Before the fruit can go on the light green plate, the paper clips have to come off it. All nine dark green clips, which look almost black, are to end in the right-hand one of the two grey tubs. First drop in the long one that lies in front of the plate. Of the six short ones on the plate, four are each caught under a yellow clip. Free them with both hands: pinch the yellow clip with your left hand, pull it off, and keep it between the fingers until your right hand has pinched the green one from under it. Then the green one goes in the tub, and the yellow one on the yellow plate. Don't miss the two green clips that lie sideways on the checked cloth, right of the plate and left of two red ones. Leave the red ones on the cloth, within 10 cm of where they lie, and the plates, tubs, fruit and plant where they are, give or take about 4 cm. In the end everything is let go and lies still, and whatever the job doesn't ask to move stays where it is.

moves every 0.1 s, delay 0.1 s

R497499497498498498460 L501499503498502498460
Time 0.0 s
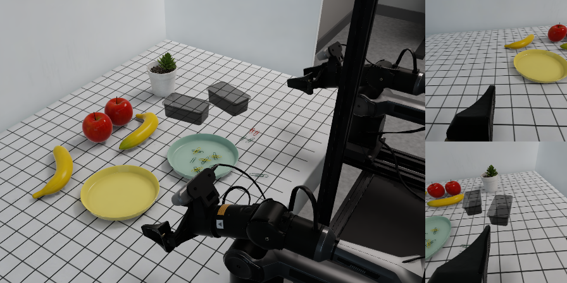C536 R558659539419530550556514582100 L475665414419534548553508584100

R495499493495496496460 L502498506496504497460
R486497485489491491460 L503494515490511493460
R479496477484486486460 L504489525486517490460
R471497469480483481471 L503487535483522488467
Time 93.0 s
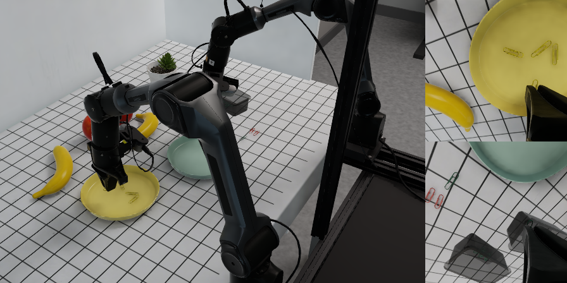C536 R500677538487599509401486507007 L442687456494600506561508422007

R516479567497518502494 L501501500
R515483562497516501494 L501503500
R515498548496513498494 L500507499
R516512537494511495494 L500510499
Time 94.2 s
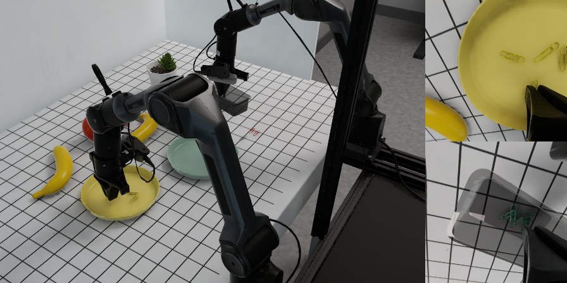C536 R511691565501600501406500535007 L442694456495600505561508421007

R496492498 L501504499
R496491498 L501504499
R496491498 L501504500
R496491498 L501503500
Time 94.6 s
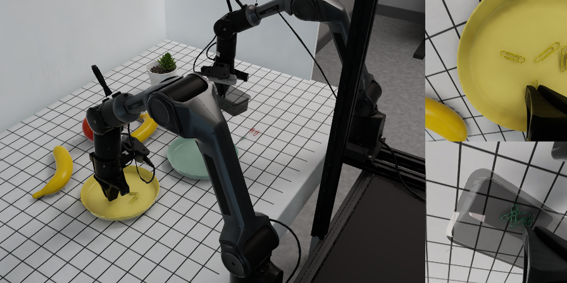C536 R511691565501600501406500535007 L442694455495600506561508421007

R496491499 L500502500
R496492499
R496493500
R498494500
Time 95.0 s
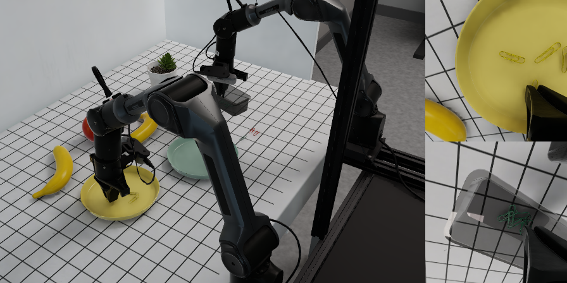C536 R510690565499600501406499534007 L442695455495600505561508421007

R499496500
R501497499
R501499499
hold
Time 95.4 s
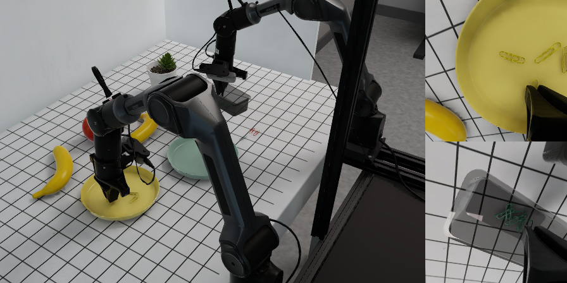C536 R510689565499600501406498534007 L442695455495600505561508421007

hold
hold
R501496500500501501517 L500495500500500500514
R501491500500501501517 L500491499501500501514
R503481493501502503511 L497479497501499501510
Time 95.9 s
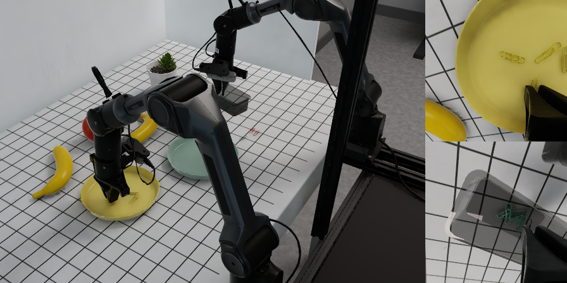C536 R509688565498600501406497534021 L442695455494600506561508421019

R505475486501504504500 L494466496501498501500
R512478466500511505500 L492459494500497500500
R518485448498516504500 L491455493500497499500
R522494434496521503500 L494464494
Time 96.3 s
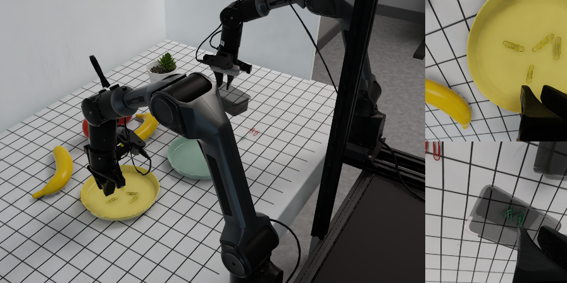C536 R514679555495600502409494541021 L439684454493600506564509423019

R521500430496524503500 L497474495500498499500
R519505434496524503500 L500485498
R518508439497523502500 L501490500
R515513449497519501500 L501492501
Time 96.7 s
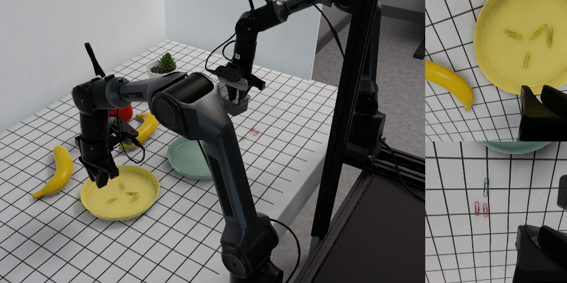C536 R521679530493600498422496562021 L438679452494600504565507425019

R512518458498517500500 L501493502
R506523476499511499500 L501493502
R502526489500507498500 L501493502
R499523499501503498500 L501494501
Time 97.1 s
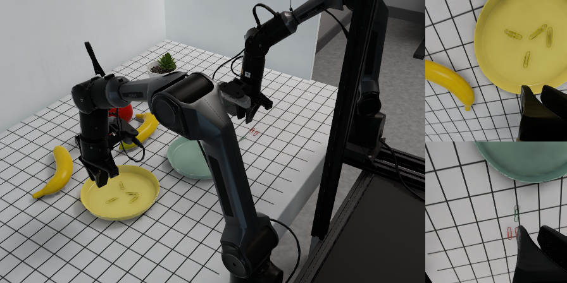C536 R524684519494600497431498573021 L438679452494600505565508425019

R499521502 L501496501
R500514503
R500510502
R500508502
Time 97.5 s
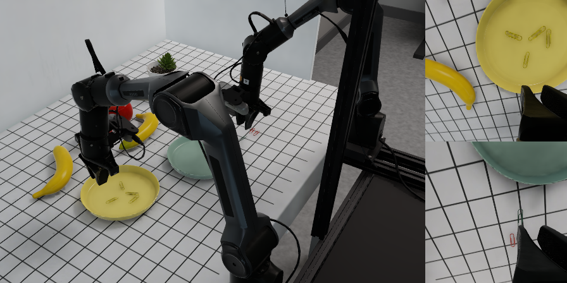C536 R524688519495600497432499573021 L438678453494600505565508425019

R500507502
R501507503
R501507503
R501506502
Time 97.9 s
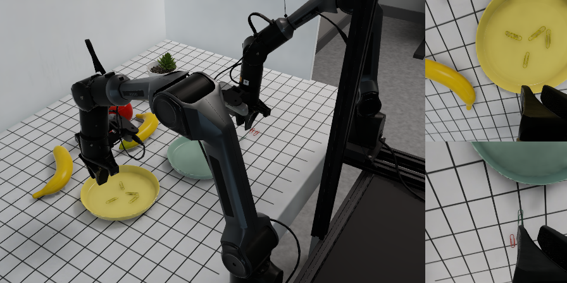C536 R524689519496600498432499573021 L438678453494600505565508425019

R500503501
hold
hold
hold
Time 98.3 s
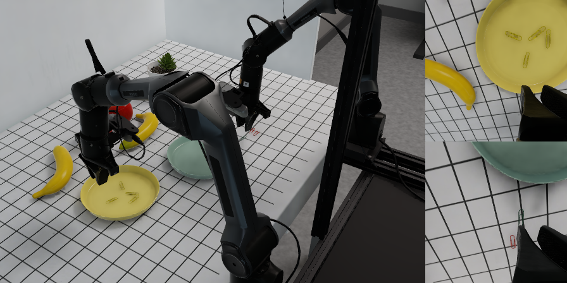C536 R524690520496600498432499574021 L438678453494600505565508425019

R498508499500495500500
R497516497500490500500
R497520497500490500500
R498519498500493500500
R499514499500496500500
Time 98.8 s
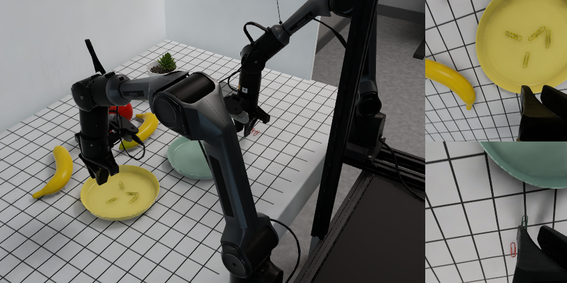C536 R523695519496600498427499568021 L438678453494600505565508425019

R499509499
R499504499
R499503499
R499503499
R499503499
R499503499
R499503499
R499503499
R499503499
R499503499
R499503499
R500503499
R499503499
R499503499
R499503499500499500478
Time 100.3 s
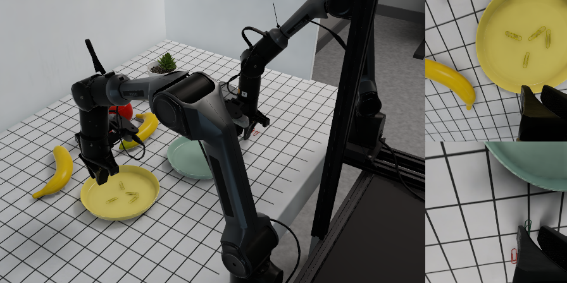C536 R523697519496600498426499568021 L438678453494600505565508425019

R499503499500499500478
R500503500500499500492
R500503500500499500494
R500503500500499500494
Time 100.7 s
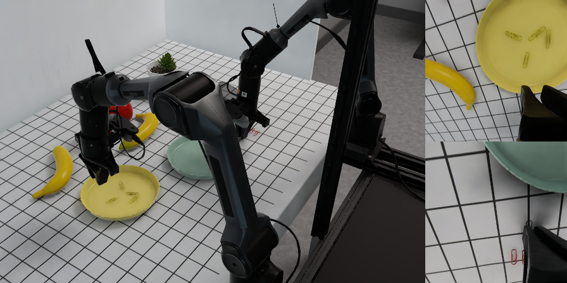C536 R523697519496600498426499567007 L438678453494600505565508425019

R500503500500499500494
R493491501500499502494
R485479502500499504494
R484464513500499506494
R487451523501500507494
R489445542502500506494
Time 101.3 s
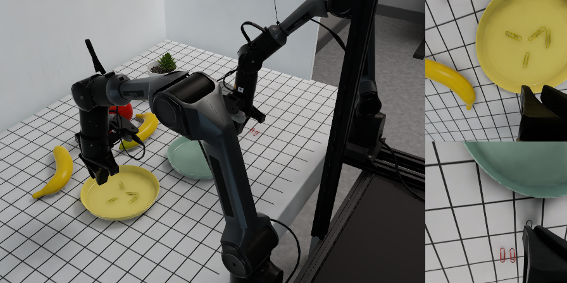C536 R518690522491600499425494565007 L438678453494600505565508425019

R488444555503500506494
R488451564504499504494
R488458565504499502494
R489470562503499500494
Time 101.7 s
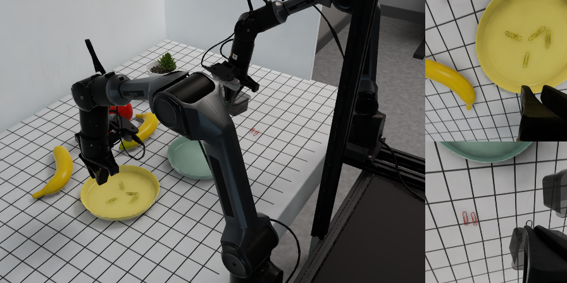C536 R513675543485599504425486565007 L438678453494600505565508425019

R491483558502499497494
R499506542499499494494
R505522528498499492494
R508531512496499492494
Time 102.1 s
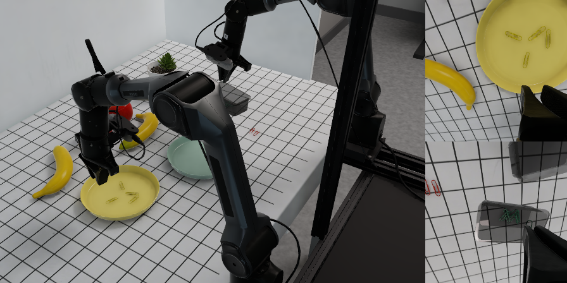C536 R511676559491599505424490564007 L438678453494600505565508425019

R507532503496500493494
R504524500497500496494
R502519500498500497494
R501511500
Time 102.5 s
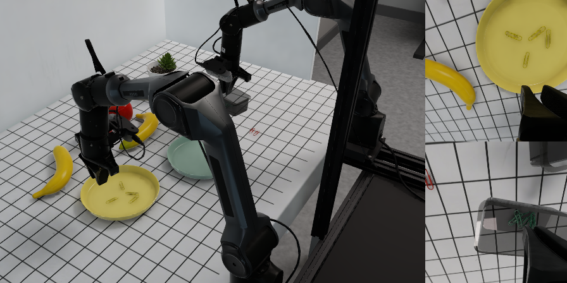C536 R513687560498600501423498564007 L438678453494600505565508425019

R501507500
hold
hold
R500496500
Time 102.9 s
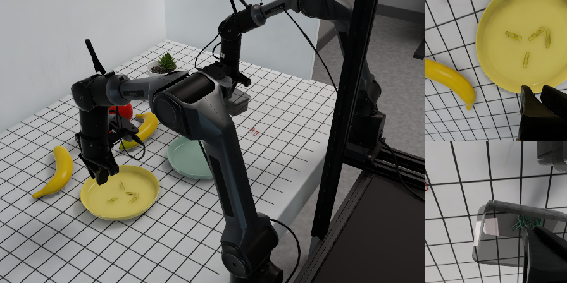C536 R513690560499600501423498564007 L438678453494600505565508425019

R500496500
R501496500
R501496500
R500497500
R500497500
R499497500
R499497500
R499497500
R499498500
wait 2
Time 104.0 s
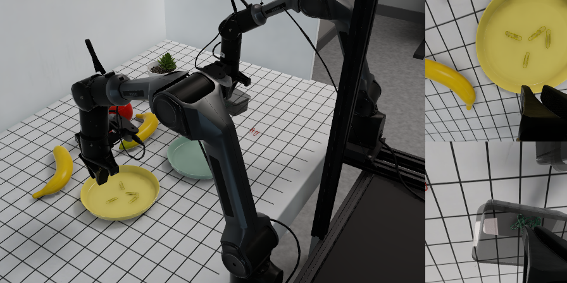C536 R513689560498600501423498564007 L438678453494600505565508425019

hold
R503495499500505501514
R507491497501509502514
R516481492501520506510
R524475489502529509500
R527470487502535511500
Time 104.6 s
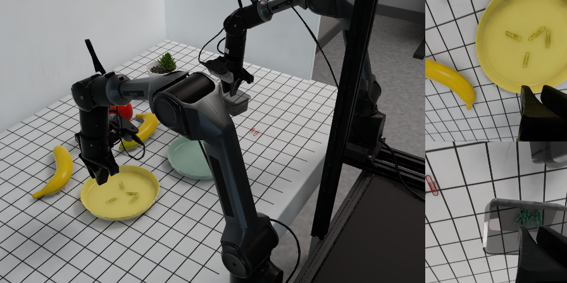C536 R518683557494600503435494576019 L438678453494600505565508425019

R526468489502537513500
R520476492501529511500
R514484495501520508500
R507493499501511505500
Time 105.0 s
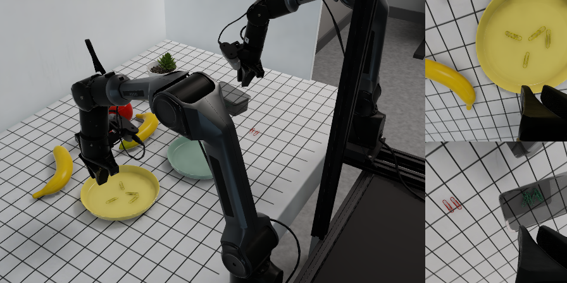C536 R525672553483598508466487593019 L438678453494600505565508425019

R503499501501505502500
R501502502
R500503502
R500503502
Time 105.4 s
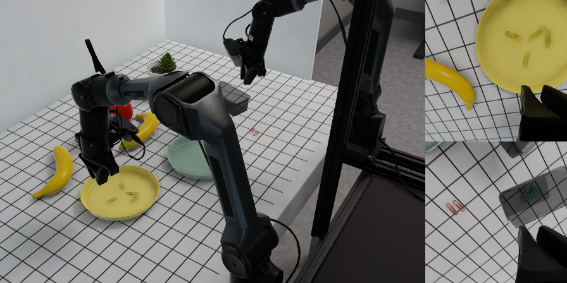C536 R526671553482598509470486594019 L438678453494600505565508425019

R500503502
R500502502
R500502501
hold
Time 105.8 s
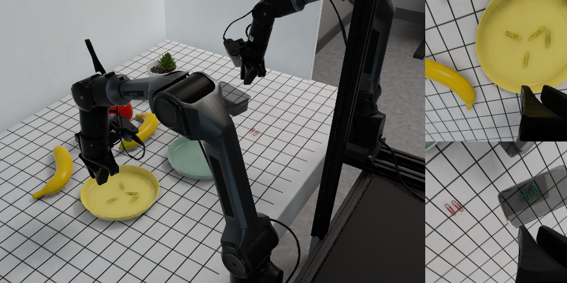C536 R526672553482598510471485594019 L438678453494600505565508425019

hold
hold
hold
hold
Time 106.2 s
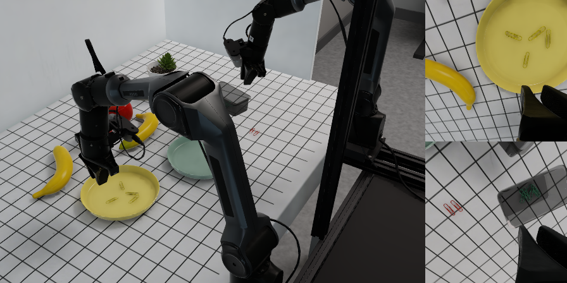C536 R526672554482598510471485594019 L438678453494600505565508425019

hold
hold
hold
hold
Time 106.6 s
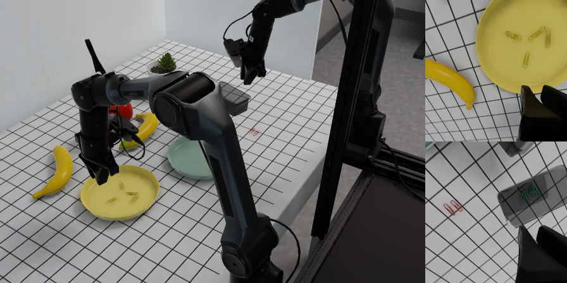C536 R526672554482598510471485594019 L438678453494600505565508425019

hold
hold
hold
hold
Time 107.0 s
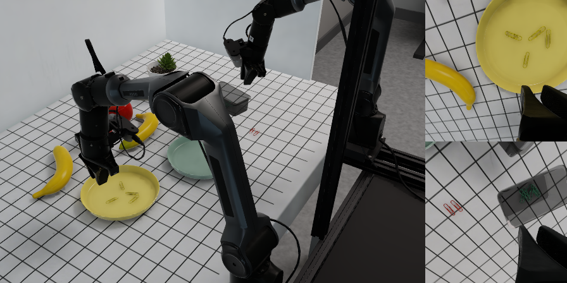C536 R526672554482598510471485594019 L438678453494600505565508425019

hold
hold
hold
hold
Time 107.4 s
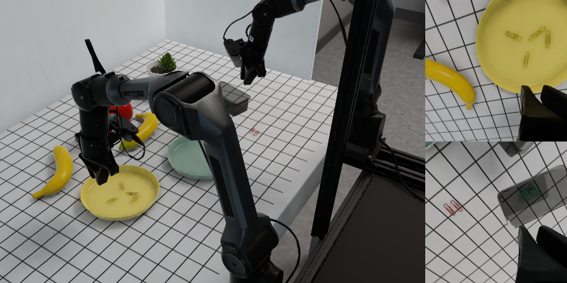C536 R526672554482598510471485594019 L438678453494600505565508425019

done
